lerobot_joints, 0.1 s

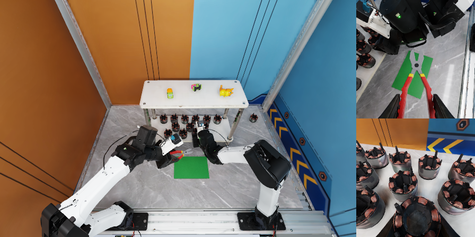R joints 38 108 53 28 22 11, 429 -43 93, 88 22 -43, 24 -97 0, 49. L joints -31 63 56 -41 28 28, 218 81 222, 27 -71 -65, -94 -35 0, 46. Camera -133 65 874, 66 0 -76, 0 -100 0
{"right_j1.pos": 38.3, "right_j2.pos": 108.4, "right_j3.pos": 53.2, "right_j4.pos": 28.2, "right_j5.pos": 21.8, "right_j6.pos": 11.4, "right_grip.pos": 51, "left_j1.pos": -30.7, "left_j2.pos": 63.3, "left_j3.pos": 56.4, "left_j4.pos": -40.7, "left_j5.pos": 28.4, "left_j6.pos": 27.6, "left_grip.pos": 48}

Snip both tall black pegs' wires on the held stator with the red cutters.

{"right_j1.pos": 37.9, "right_j2.pos": 109.8, "right_j3.pos": 51.3, "right_j4.pos": 31.0, "right_j5.pos": 23.1, "right_j6.pos": 11.4, "right_grip.pos": 7, "left_j1.pos": -30.7, "left_j2.pos": 63.0, "left_j3.pos": 55.9, "left_j4.pos": -41.2, "left_j5.pos": 28.7, "left_j6.pos": 28.0, "left_grip.pos": 47}
